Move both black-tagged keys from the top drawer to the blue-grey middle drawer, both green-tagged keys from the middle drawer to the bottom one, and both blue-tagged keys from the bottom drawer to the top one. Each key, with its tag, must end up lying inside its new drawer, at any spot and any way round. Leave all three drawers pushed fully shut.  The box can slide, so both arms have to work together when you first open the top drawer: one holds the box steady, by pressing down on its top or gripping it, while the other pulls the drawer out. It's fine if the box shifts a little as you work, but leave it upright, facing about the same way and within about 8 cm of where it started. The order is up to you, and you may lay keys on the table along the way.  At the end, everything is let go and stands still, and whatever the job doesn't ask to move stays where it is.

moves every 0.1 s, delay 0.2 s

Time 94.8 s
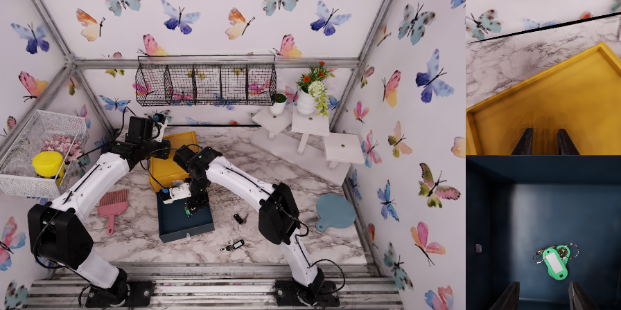C552 R464690342469594487471504596045 L438667393518569570597500476021

R496518511502494501500 L490558471477500505500
R495519511502495501500 L490558471477500506500
R495519511502496501500 L490558471477500506500
R495519510502496502500 L490558471477500505500
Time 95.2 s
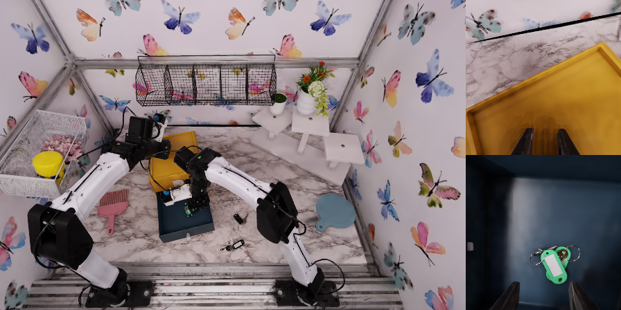C552 R464693343470594486468504595045 L438667393518569570597500476021

R495518510502496502500 L490558471477500505500
R495515509502496502500 L490558471477500505500
R495511509502496502500 L490558471477500505500
R495510508502496502500 L490558471477500505500
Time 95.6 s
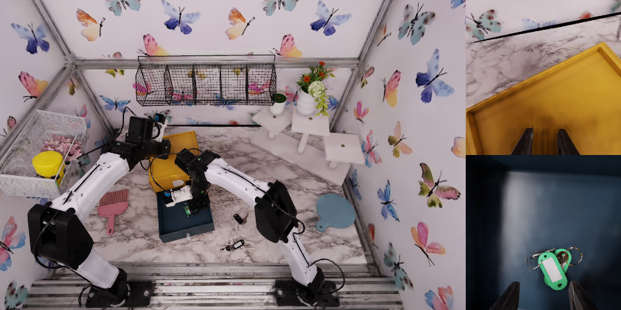C552 R464696343471595486468504595045 L438667393518569570597500476021

R496509507502496501500 L490558471477500505500
R496510507502496501500 L490558471477500505500
R496509507502496501500 L490558471477500506500
R496509507501496501500 L490558471477500506500
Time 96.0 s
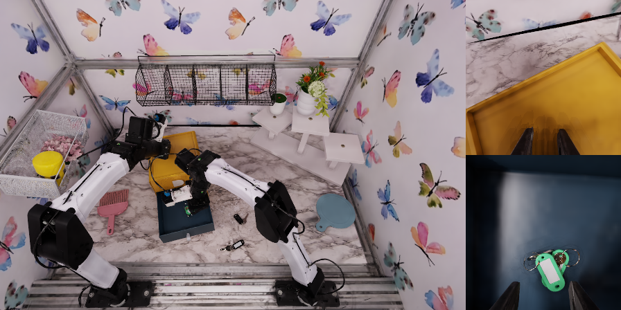C552 R463696344470594486468503595045 L438667393518569570597500476021

R496509507501496501500 L490558471477500505500
R496509507502496501500 L490558471477500505500
R496508507502496501500 L490558471477500505500
R496507507502496502500 L490558471477500505500
R496507507502496502500 L490558471477500505500
R496507507502496502500 L490558471477500505500
R497508507502496501500 L490558471477500506500
R497508507502496501500 L490558471477500506500
R497507506501497501500 L490558471477500505500
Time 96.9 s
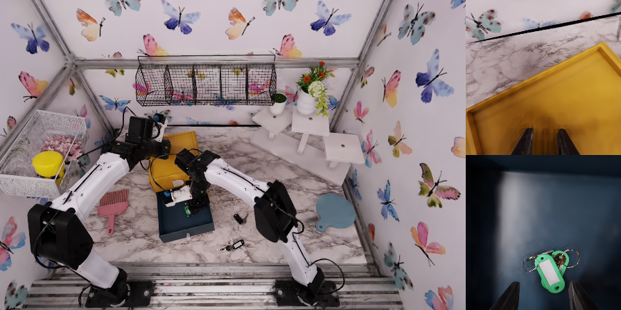C552 R463697344470594486467503594045 L438667393518569570597500476021

R497507505501497501500 L490558471477500505500
R497507505501497501500 L490558471477500505500
R497506505 L490558471477500505500
R498506505 L490558471477500505500
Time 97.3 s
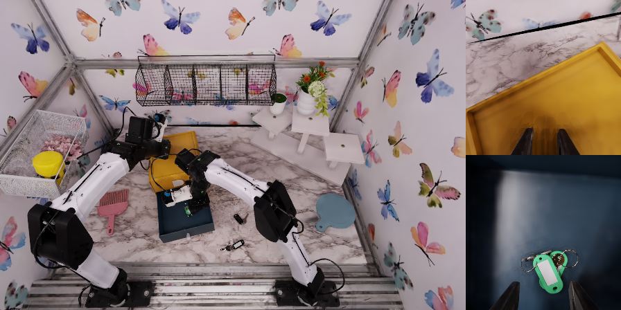C552 R463697344470594487466503594045 L438667393518569570597500476021

R498506505 L490558471477500505500
R498506505 L490558471477500505500
R497506504 L490558471477500506500
R497506504 L490558471477500506500
R497505503 L490558471477500505500
R497503503 L490558471477500505500
